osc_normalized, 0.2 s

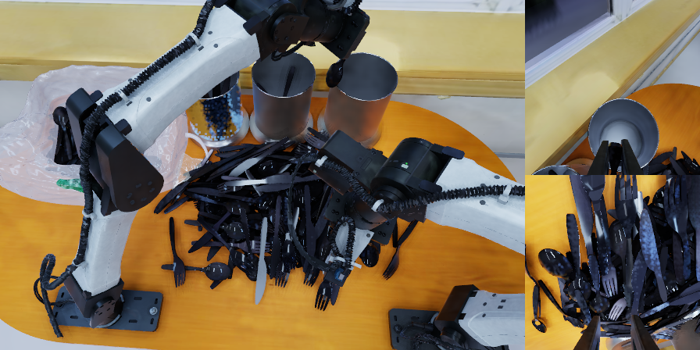R 151 -120 108, 17 7 -98, 35 93 13, 25. L 429 -114 291, 59 -61 -53, -73 -68 -2, 10. Camera -97 -1 711, 48 5 -87, 7 -100 -2

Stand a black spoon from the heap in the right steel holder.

[-0.009, 0.007, -0.005, -0.013, -0.006, 0.019, 0.45, 0.006, -0.015, -0.023, 0.009, 0.006, 0.005, 1.00]
